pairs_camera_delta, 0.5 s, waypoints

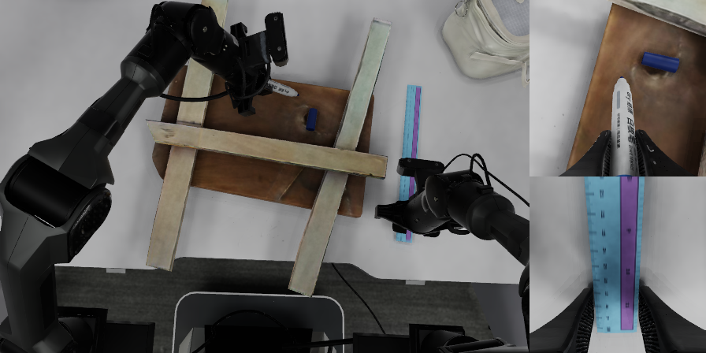R 258 87 846, -1 30 95, 99 13 -4, 28. L 0 -153 770, 45 15 88, 10 97 -22, 15. Camera 859, 0 -22 -98

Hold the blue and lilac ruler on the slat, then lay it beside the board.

R: position x=-1 y=-5 z=+1 rotation rx=+0.5 ry=+0.1 rz=+1.2 grip=+16 | L: position x=+1 y=-1 z=-3 rotation rx=+0.3 ry=+0.6 rz=-0.1 grip=-15
